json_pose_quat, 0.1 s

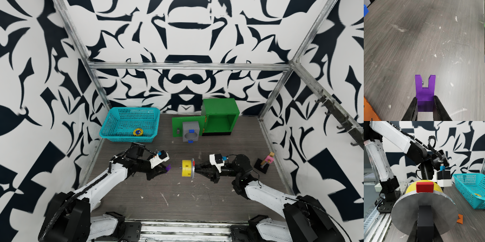R 211 -39 238, 0 100 1, 100 0 -2, 14. L 249 114 129, 15 -76 -64, -94 -32 16, 21. Camera -60 27 873, 65 0 -76, 2 -100 1
{"right": {"position": [0.211, -0.039, 0.238], "rotation": [0.508, -0.501, -0.494, -0.497], "gripper": 0.014}, "left": {"position": [0.249, 0.114, 0.129], "rotation": [0.303, 0.754, -0.500, 0.300], "gripper": 0.021}}

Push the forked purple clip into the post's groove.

{"right": {"gripper": 0.000}, "left": {"position": [0.224, 0.099, 0.182], "rotation": [0.405, 0.628, -0.513, 0.424], "gripper": 0.010}}
